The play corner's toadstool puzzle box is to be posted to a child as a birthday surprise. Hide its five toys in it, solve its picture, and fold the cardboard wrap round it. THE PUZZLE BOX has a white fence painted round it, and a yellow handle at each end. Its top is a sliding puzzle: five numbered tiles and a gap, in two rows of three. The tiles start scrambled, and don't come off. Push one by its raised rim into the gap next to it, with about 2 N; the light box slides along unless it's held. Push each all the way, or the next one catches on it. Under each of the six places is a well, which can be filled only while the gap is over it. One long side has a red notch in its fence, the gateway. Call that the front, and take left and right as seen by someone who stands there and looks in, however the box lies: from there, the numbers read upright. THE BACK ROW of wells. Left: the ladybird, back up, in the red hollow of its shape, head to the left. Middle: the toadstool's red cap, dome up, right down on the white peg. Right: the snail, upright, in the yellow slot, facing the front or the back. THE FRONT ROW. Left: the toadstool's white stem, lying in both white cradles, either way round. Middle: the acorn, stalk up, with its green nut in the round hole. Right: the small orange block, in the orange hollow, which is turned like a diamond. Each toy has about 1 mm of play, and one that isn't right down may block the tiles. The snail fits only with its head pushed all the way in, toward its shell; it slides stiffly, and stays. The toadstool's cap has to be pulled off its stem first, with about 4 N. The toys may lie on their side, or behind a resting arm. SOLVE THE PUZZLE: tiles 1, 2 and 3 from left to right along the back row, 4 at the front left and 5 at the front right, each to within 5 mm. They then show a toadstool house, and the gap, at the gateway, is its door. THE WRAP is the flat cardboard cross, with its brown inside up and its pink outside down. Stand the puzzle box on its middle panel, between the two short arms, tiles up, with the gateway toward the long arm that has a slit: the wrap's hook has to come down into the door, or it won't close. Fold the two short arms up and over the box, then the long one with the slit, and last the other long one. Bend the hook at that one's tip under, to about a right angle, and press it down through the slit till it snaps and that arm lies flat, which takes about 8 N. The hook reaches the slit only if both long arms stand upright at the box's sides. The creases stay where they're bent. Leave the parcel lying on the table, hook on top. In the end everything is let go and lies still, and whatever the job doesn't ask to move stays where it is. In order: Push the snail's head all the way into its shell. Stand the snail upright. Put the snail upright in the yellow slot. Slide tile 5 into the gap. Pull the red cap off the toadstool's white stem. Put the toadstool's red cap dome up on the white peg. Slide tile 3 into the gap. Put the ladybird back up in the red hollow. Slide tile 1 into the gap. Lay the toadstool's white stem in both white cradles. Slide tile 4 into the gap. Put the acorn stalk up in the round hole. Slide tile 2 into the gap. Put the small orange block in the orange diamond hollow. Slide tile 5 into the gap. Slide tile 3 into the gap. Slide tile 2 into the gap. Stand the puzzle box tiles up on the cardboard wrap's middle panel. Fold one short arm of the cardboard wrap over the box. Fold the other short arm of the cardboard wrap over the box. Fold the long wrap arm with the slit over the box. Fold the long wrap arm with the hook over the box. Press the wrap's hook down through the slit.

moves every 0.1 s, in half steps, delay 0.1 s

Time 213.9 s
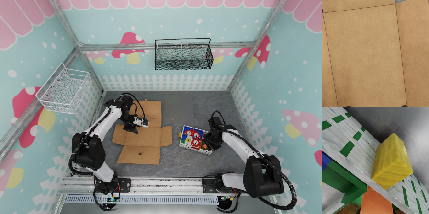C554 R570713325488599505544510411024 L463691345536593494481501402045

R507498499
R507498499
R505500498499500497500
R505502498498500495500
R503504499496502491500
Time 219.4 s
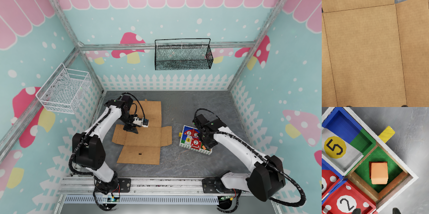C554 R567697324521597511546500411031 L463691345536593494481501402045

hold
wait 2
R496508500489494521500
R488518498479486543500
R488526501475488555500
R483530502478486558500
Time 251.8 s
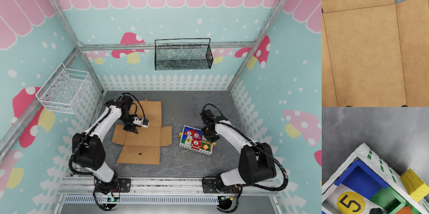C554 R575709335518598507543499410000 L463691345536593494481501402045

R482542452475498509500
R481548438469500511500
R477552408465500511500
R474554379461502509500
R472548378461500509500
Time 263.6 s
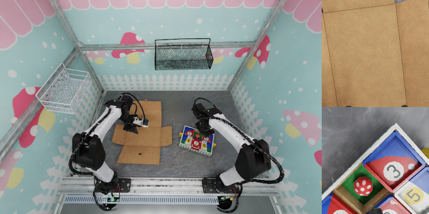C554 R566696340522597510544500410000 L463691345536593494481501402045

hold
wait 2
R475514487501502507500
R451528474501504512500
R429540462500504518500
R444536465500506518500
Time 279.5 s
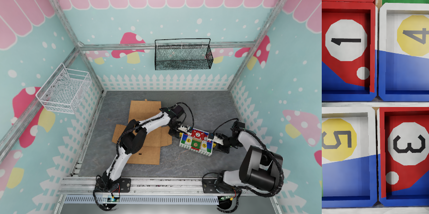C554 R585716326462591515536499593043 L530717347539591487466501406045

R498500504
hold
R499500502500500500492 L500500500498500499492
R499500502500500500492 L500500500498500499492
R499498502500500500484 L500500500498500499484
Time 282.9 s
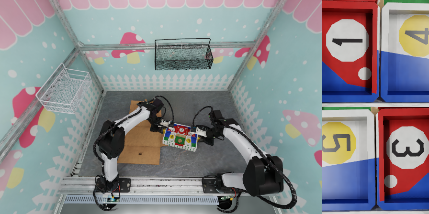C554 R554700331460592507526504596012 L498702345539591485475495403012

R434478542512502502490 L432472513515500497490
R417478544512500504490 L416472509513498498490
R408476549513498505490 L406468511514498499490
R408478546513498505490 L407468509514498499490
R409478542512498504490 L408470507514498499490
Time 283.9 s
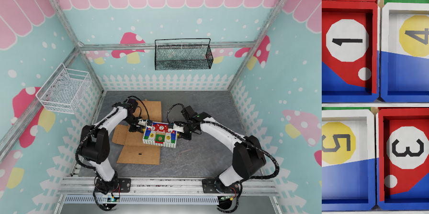C554 R523700338460592502516505599012 L466702347541591489485495401012

R410480533510494503490 L408472503513500500490
R409480531510494503490 L409474506514500499490
R409480531512492504490 L409472508516500500490
R408480532512492504490 L410474511516498500490
R413496531512492507490 L418492513515496501490
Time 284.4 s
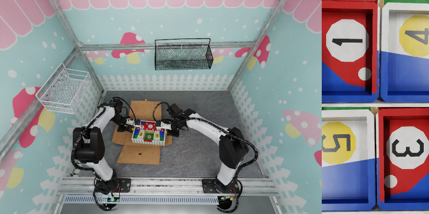C554 R505700342460592502511503599012 L448702348541591493490497401012

R425508530511492508490 L433508514515496501490
R442512524511494508490 L453512516515498501490
R462518520510496507490 L471518516513498500490
R475520516510498507490 L484520517513500500490
R483522516509498505490 L492524516512500499490
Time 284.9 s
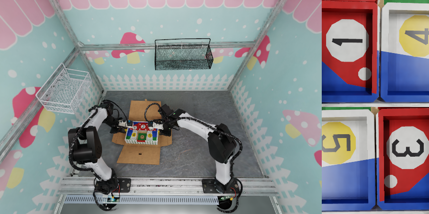C554 R496705345459591502506501600012 L439706348540591496494498400012

R484514512509498505490 L496516516512500499490
R486512513507500504490 L496512516510502498490
R487510511506500506490 L496508516509502500490
R488512510506500506490 L496510512507502499490
R488510510506500506490 L497508510507502499490
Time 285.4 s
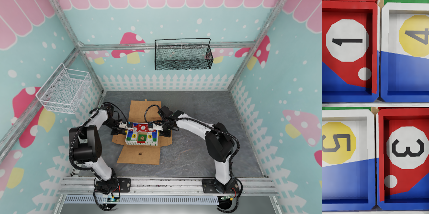C554 R496709345459591501506501600012 L439710348541591496495498400012

R491510509507500504490 L497508510507502499490
R492510507505500503490 L497506510507502499490
R492508507505500503490 L497506510507502499490
R493508505 L498504508507502499490
R492506507505500503490 L498500508507502499490
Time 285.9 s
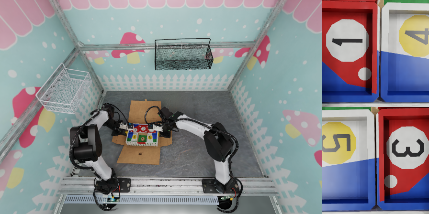C554 R496712344460591501506502600012 L439713347541591496495498400012

R492502507505500503490 L497496510507502499490
R492500507505500503490 L497494510507502499490
R491500509505500503490 L497494510507502499490
R491500509505500503490 L496494512507502499490
R491498509505500503490 L497494510507502499490
R491498509505500503490 L497492510507502499490
R492498507505500503490 L497492510507502499490
R492498507505500503490 L497492510507502499490
R492498507505500503490 L497492510507502499490
R492498507505500503490 L497492510507502499490
R492498507505500503490 L497492510507502499490
R492498507505500503490 L497492510506502501490
R493498505 L498492508506502501490
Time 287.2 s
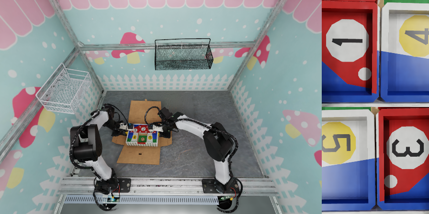C554 R496712345460591501506501600012 L439713348541591497495499400012

R493498505 L499492506
R494496503 L498492504
R495496502 L499492502
R495496502 L499492502
R495496502 L499492502
R495496502 L499492502
R495496502 L499492502
R495496502 L499492502
R495496502 L501492503
R496496503 L501492503
R497496501 L501492503
R497496501 L501492503
R497496501 L501492503
R497496501 L501494503
L502494501
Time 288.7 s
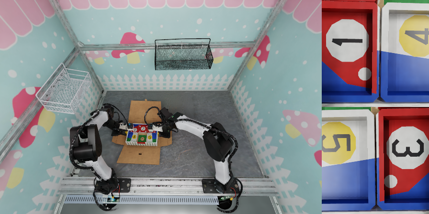C554 R496712345459591503506500600012 L438713348541591498495500400012

L502494501
L502496501
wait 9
R499504502501500503490 L500504504
R495508504 L500508509
R497514505 L500514509
R498518504 L501520507
R499520502 L502524505
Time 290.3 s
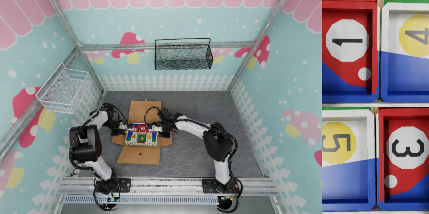C554 R495713346458591504506498600012 L437713349540592499495501400012

R500522500 L503528504
R502524501 L504530500
R503524499 L505532498497500494490
R504526497 L507534495497500494490
R504526497 L509534496495500493490
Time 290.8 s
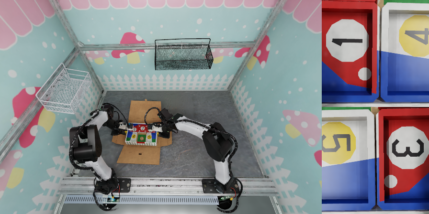C554 R494714346457590505506497600012 L437713350539592500494502400012

R504524497 L510532494495500493490
R505522496495500497490 L510530494495500493490
R506520497495500497490 L510530494495500493490
R506520497495500497490 L510530494495500493490
R506520497495500497490 L510530494494500494490
R505520496495500497490 L510530494495500493490
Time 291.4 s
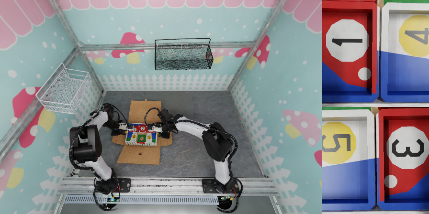C554 R495715346457590505506497600012 L437714349539592500494503400012

R504518497 L509526496494500494490
R503514499 L506522497494500494490
R503514499 L506520497496500495490
R503514499 L506520497496500495490
R503512499 L506518497496500495490
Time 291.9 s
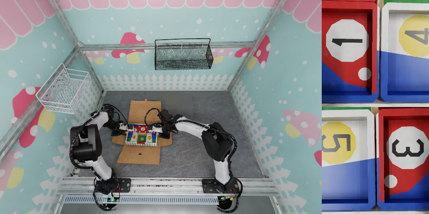C554 R495715346457590505506498600012 L437715349539592500494502400012

R503512499 L506518497496500495490
R503512499 L506518497496500495490
R503512499 L506518497496500495490
R503512499 L506518497496500495490
R503512499 L505518496496500495490
R501512498 L505516496496500495490
R502512496 L504514497
R500512496 L505514496
R500512496 L505514496
R500512496 L503514495
R507514495495500493490 L503514495496500498520
R512518490493500487490 L505514496496500498520
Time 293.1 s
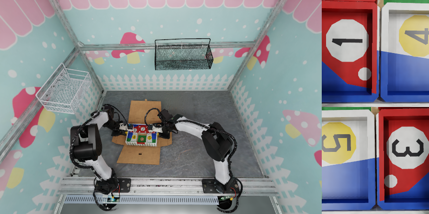C554 R495716346457590504507499600012 L437716350540592500494502400014

R514516491493500487490 L504512493495498497516
R513516493496500486490 L502508483489496499500
R514516491496500486490 L499498477487494500500
R515516492498502487490 L497490476484494500500
R516516491498502487490 L494476472482494500500
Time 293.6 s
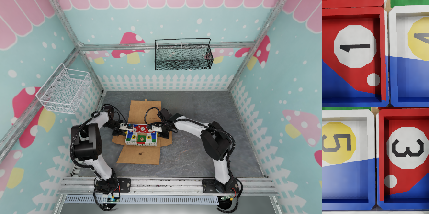C554 R494716346457590502506500600012 L438716351542591502491506401030

R516516491498502487490 L494462472482494500500
R517516489498502487490 L491442475484494500500
R516516491498502487490 L488430476486494501500
R518516492498502487490 L483422484490492502500
R517516489498502487490 L482418491494490503500
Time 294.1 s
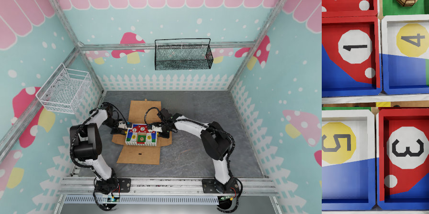C554 R494716346457590502506500600012 L437710351542591498490503400030

R516516491498502487490 L507424538507488504500
R517516489498502487490 L532432580520488506500
R516516491498502487490 L551438609526490507500
R516516491498502487490 L563450620528490508500
R516516491498502487490 L559462622526488507500
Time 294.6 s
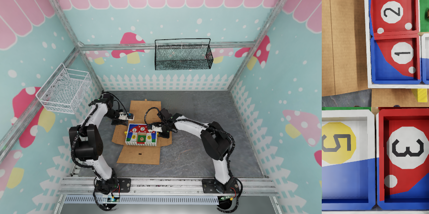C554 R494716346457590502506500600012 L444696367541590514488520403030

R517516489498502487490 L552468623525486509500
R517516489498502487490 L548464627527486510500
R516516491498502487490 L546462631527486512500
R516516491498502487490 L546462631530486512500
R516516491498502487490 L544462630530486512500
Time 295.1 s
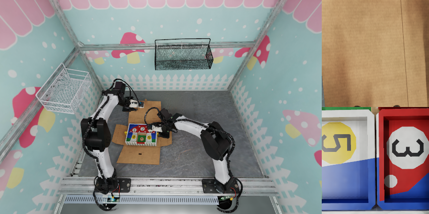C554 R494716346457590502506500600012 L458689392541586530485539409030

R516516491498502487490 L538466616527486510500
R516516491498502487490 L533468604523486508500
R516516491498502487490 L514478567515484506500
R515514492498502487490 L497488535506484506500
R515514492497502489490 L486494513500482504500
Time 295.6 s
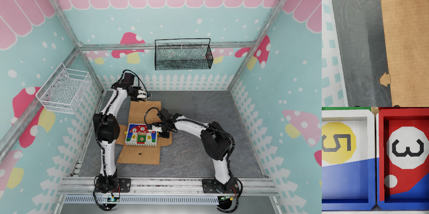C554 R494716346458591503505500600012 L467685408540582542483551416030

R515514492497502489490 L484492512500484504500
R515514492498502492490 L484494512500484504500
R515514492498502492490 L485494510500484504500
R515514492498502492490 L484496509500484504500
R515514492498502492490 L484496509500484504500
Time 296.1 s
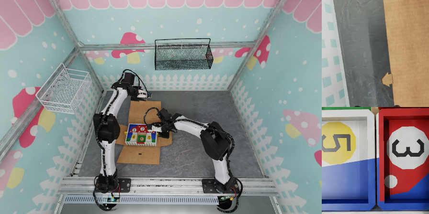C554 R494716346458591503505500600012 L467685409540581543484552416030

R515514492498502492490 L484498509500484504500
R515514492498502492490 L485498508498484504500
R515514492498502492490 L485498508498484504500
R515514492498502492490 L486498509498484504500
R515514492498502492490 L486498509498484504500
R515514492498502492490 L485496508498484504500
R515514492498502492490 L485496508500484504500
R515514492498502492490 L485496508500484504500
R515514492498502492490 L485498508498484504500
R515514492498502492490 L486498509498484504500
R515514492498502492490 L486496509498484504500
R517514493498502492490 L486496509498484504500
R515514492498502492490 L486496509498484504500
R515514492498502492490 L486496509500484504500
R515514492498502492490 L486496509500484504500
R515514492498502492490 L487498507498488504500
R515514492498502492490 L490496506499490502500
R515514492498502492490 L492496507499490502500
R515514492498502492490 L491498504499490502500
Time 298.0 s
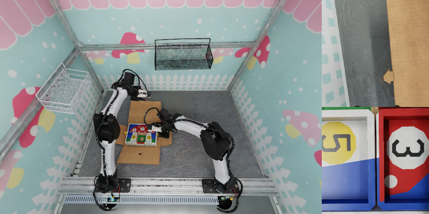C554 R494716346458591503506500600012 L466685409538582543485552416030

R515514492498502492490 L491498504499490502500
R515514492498502492490 L499516520499488502492
R515514492498502492490 L504532534501488503492
R515514492498502492490 L512548545501488503484
R515514492498502492490 L517554550501490503486
R515514492498502492490 L517552545499490502489
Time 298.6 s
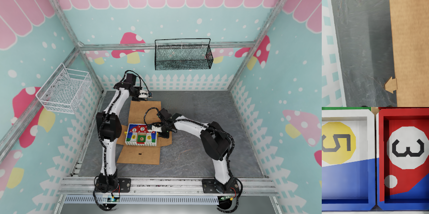C554 R494716346458591503506500600012 L468693413537583542485549414010

R515514492498502492490 L515546544499490502492
R515514492498502492490 L507534524495490502495
R515514492498502492490 L502528508489490503500
R515514492498502492490 L498514492489490503500
R517514493498502492490 L496502486490490502500
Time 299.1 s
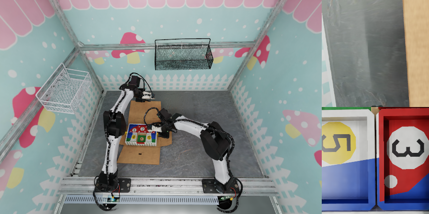C554 R494716346458591503506500600012 L471701418537584539486547413000

R515514492498502492490 L494498481489490503500
R515514492498502492490 L494496474487492502500
R515514492498502492490 L494494469486492504500
R515514492498502492490 L494494469486492504500
R515514492498502492490 L494490472489492503500
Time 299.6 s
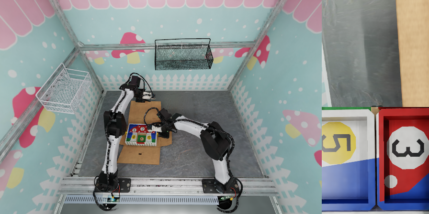C554 R494716346458591503506500600012 L471702416537586536486544411000

R515514492498502492490 L495486475492492502500
R515514492498502492490 L496488473495492502500
R515514492498502492490 L495490470495492502500
R515514492498502492490 L496484466496492503500
R515514492498502492490 L495486454492492502500
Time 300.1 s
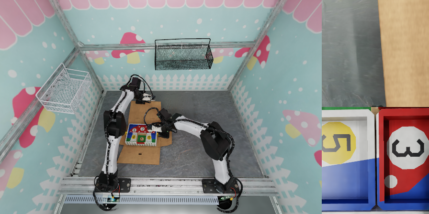C554 R494716346458591503505500600012 L471704414536586536486543411000

R515514492498502492490 L495488454487492502500
R517514493498502492490 L496490457486492504500
R516514495498502492490 L497494460485494503500
R516514495498502492490 L496494457484494505500
R516514495498502492490 L495486470488494505500
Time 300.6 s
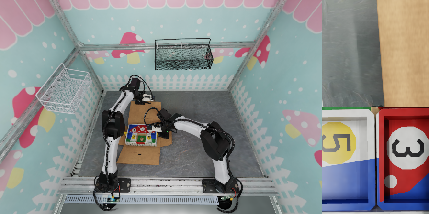C554 R494716346458591503505500600012 L471703413536586537487544411000

R516514495498502492490 L498478483492494502500
R517514493498502492490 L499472506501494503500
R516514495498502492490 L499472527511494501500
R516514495498502492490 L495474536515494501500
R516514495498502492490 L490478536515494501500
R516514495498502492490 L476462510510494503500
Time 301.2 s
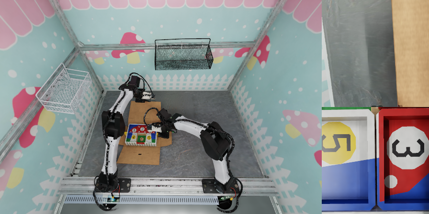C554 R494716346458591503505500600012 L471698415537584540487547413000

R516514495498502492490 L469442486507494504500
R516514495498502492490 L463426471505494503500
R516514495498502492490 L456404463508492502500
R516514495498502492490 L461404475511492501500
R516514495498502492490 L473422483511492501500
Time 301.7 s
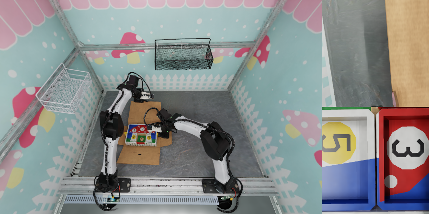C554 R494716346458591503505500600012 L468692412536584541486548413000

R516514495498502492490 L482450491506494501500
R516514495498502492490 L487472491
R516514495498502492490 L487476491
R516514495498502492490 L488476493502494501500
R516514495498502492490 L488476493502494501500
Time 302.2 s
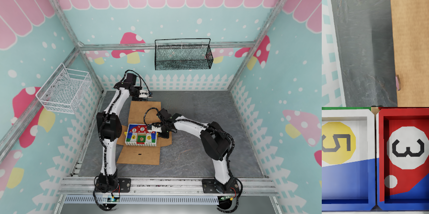C554 R494716346458591503505500600012 L467689412536583542486550414000

R516514495498502492490 L488476493502494501500
R516514495498502492490 L488474493502494501500
R516514495498502492490 L488474493502494501500
R516514495498502492490 L488474493502494501500
R516514495498502492490 L488474496503494499500
R516514495498502492490 L488474496504494500500
R516514495498502492490 L488474496504494500500
R516514495498502492490 L488474496504494500500
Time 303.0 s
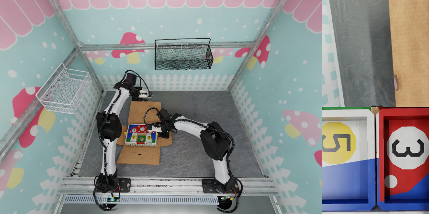C554 R494716346458591503505500600012 L467690411536584541486549414000

R516514495498502492490 L489470499504494500500
R516514495498502492490 L488466501506494501500
R516514495498502492490 L488466501506494501500
R516514495498502492490 L488466501506494501500
R516514495498502492490 L488466501506494501500
R516514495498502492490 L488466501506494501500
R516514495498502492490 L488468501506494501500
R516514495498502492490 L491470500505494498500
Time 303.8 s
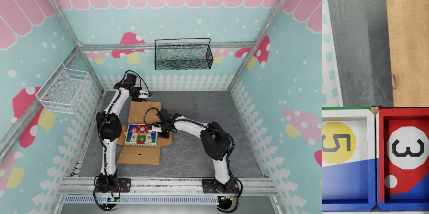C554 R494716346458591503505500600012 L466688411535583542486549414000

R516514495498502492490 L496482500
R516514495498502492490 L497496501
R516514495498502492490 L499504502
R516514495498502492490 L499506502
R516514495498502492490 L499506502
R516514495498502492490 L476508473497480485500
R516514495498502492490 L450510444495462468500
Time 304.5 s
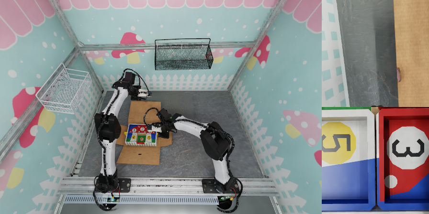C554 R494716346458591503505500600012 L465686410535583544489550414000

R516514495498502492490 L424520405488450459500
R516514495498502492490 L417506401490446454500
R516514495498502492490 L420508399490448454500
R516514495498502492490 L427524391486452454500
R516514495498502492490 L429536383482454454500
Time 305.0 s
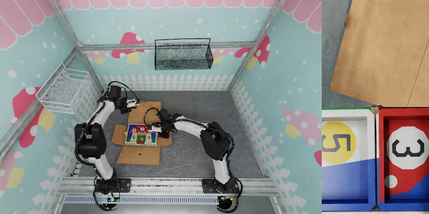C554 R494716346458591503505500600012 L445692383536582545530536412000

R516514495498502492490 L429542378479454455500
R516514495498502492490 L428542375478454456500
R516514495498502492490 L428544371477456458500
R516514495498502492490 L423548368470454466500
R516514495498502492490 L419556364461454475500
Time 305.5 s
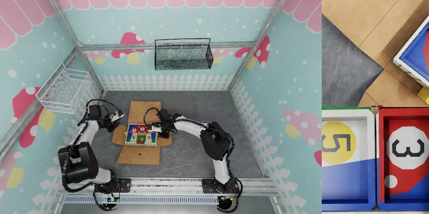C554 R494716346458591503505500600012 L424699357536580548565515426000

R516514495498502492490 L411552378452456497500
R516514495498502492490 L404550392442460515500
R516514495498502492490 L419554427450472521500
R516514495498502492490 L430554458461478522500
R516514495498502492490 L469564486476488512500
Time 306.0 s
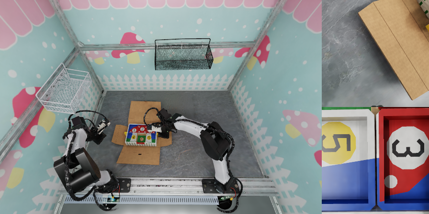C554 R494716346459591503505500600012 L405705340518591536583505444000

R516514495498502492490 L502568501485494503500
R516514495498502492490 L520564506489498499500
R516514495498502492490 L530564500489500494500
R516514495498502492490 L524556497489500494500
R516514495498502492490 L519550494489500494500
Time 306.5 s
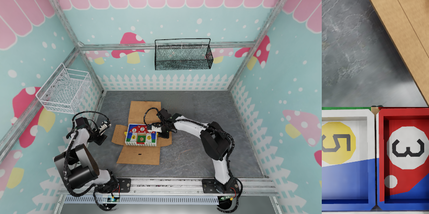C554 R494716346459591503505500600012 L406712341515593533584506446000

R516514495498502492490 L517544493489500494500
R516514495498502492490 L516542491489500494500
R516514495498502492490 L516538488487500495500
R516514495498502492490 L514536487487500495500
R516514495498502492490 L511534488487500495500
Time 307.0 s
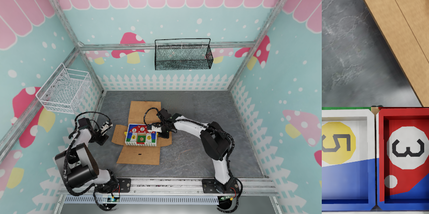C554 R494716346459591503505500600012 L407713342515593533584506446000

R516514495498502492490 L511534488489500494500
R516514495498502492490 L511532488489500494500
R516514495498502492490 L511532488489500494500
R516514495498502492490 L511532488489502494500
R516514495498502492490 L511532488489502494500
R516514495498502492490 L511532488489502494500
R516514495498502492490 L511532488489502494500
R516514495498502492490 L511532488489502494500
